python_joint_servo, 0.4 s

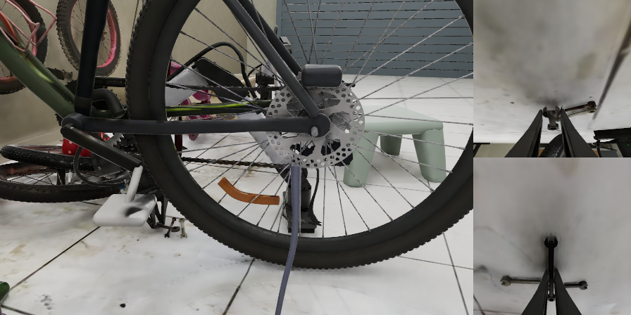R joints -79 109 66 -48 1 14, 63 -629 13, -1 1 -100, -100 5 1, 7. L joints 8 128 94 -71 -12 41, 353 399 23, -26 17 -95, -56 -83 0, 24. Camera 118 1237 470, 4 -95 -32, -100 -5 0
right.servo_j([-1.377, 1.911, 1.156, -0.831, 0.013, 0.250])
right.gripper.move(0.007)
left.servo_j([0.146, 2.230, 1.642, -1.232, -0.201, 0.724])
left.gripper.move(0.024)

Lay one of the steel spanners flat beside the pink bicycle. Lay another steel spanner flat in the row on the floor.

right.servo_j([-1.392, 1.921, 1.160, -0.841, 0.002, 0.235])
right.gripper.move(0.000)
left.servo_j([0.084, 2.109, 1.662, -1.311, -0.158, 0.668])
left.gripper.move(0.000)
